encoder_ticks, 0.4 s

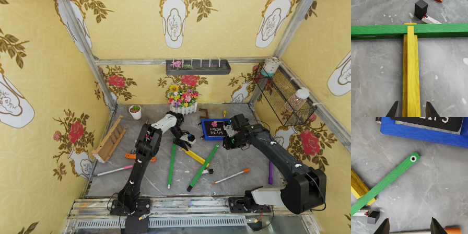R joints 14 76 64 -59 -1 4, 270 -225 160, 29 11 -95, 19 -98 -6, 45. L joints -31 139 114 -76 45 107, 311 -10 63, -48 -55 -69, -76 65 1, 31. Camera -140 64 889, 65 0 -76, -1 -100 -1
2209,2913,2775,1373,2033,2097,45,1695,3634,3340,1182,2558,3260,31

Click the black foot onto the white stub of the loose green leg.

2306,2977,2778,1351,2062,1974,46,1761,3513,3263,1194,2503,3123,31
